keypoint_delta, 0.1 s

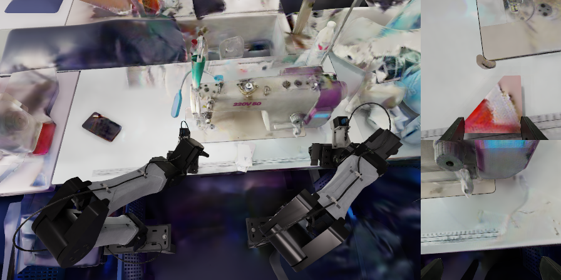R 356 690 319, -1 80 60, 100 1 0, 92. L -102 778 337, 2 80 59, 100 2 -7, 56. Camera 828, -2 89 46, 100 2 0

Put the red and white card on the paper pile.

R500500500495500500504500500 L502497502496498502505499502
